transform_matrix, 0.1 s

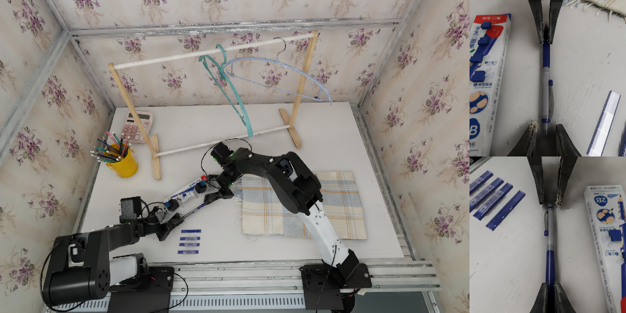R 261 109 19, -41 62 -67, 84 55 -1, 8. L 197 209 14, 41 -66 -63, -84 -54 2, 21. Camera -129 -7 923, 54 1 -84, -1 -100 -2
right matrix: -0.361 0.837 -0.411 0.261 0.560 0.547 0.623 0.109 0.746 -0.005 -0.666 0.019; gripper: 0.008
left matrix: 0.349 -0.843 0.410 0.197 -0.523 -0.538 -0.661 0.209 0.778 0.016 -0.628 0.014; gripper: 0.021

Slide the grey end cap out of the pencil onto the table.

right matrix: -0.362 0.842 -0.401 0.262 0.583 0.539 0.607 0.106 0.727 -0.014 -0.686 0.015; gripper: 0.000
left matrix: 0.342 -0.843 0.415 0.198 -0.523 -0.538 -0.661 0.209 0.781 0.009 -0.625 0.016; gripper: 0.016
